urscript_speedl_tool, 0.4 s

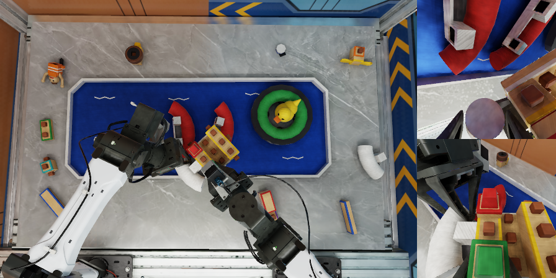R 17 709 -10, -54 56 63, 73 -6 68, 31. L -71 737 9, 52 84 -15, 83 -46 32, 51. Camera 860, 1 100 10, 100 -1 0

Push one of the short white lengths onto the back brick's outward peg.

speedl(in_tool([0.000, -0.008, -0.001, 0.02, 0.00, -0.01]), a=5) # right
rq_move(255) # right
speedl(in_tool([0.002, 0.012, -0.071, -0.08, 0.03, 0.04]), a=5) # left
rq_move(117) # left
